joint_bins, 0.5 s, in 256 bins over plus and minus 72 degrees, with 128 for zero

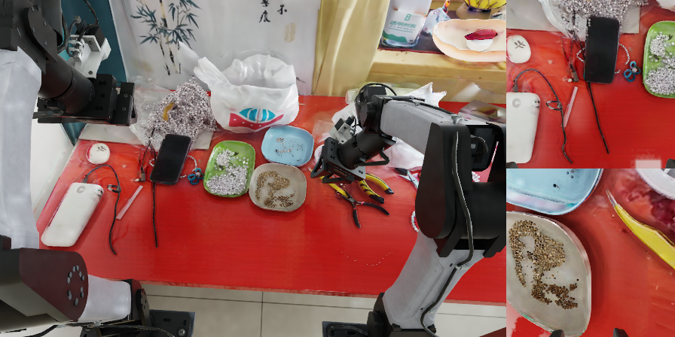R joints 3 102 71 -51 -28 10, 337 -126 72, 7 48 -87, -8 -87 -49, 30. L joints 13 76 99 -85 7 11, 271 275 303, 45 -1 -89, 0 -100 1, 92. Camera -120 3 699, 60 4 -80, 6 -100 0

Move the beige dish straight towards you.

130 128 124 133 129 132 83 128 128 128 128 128 128 255
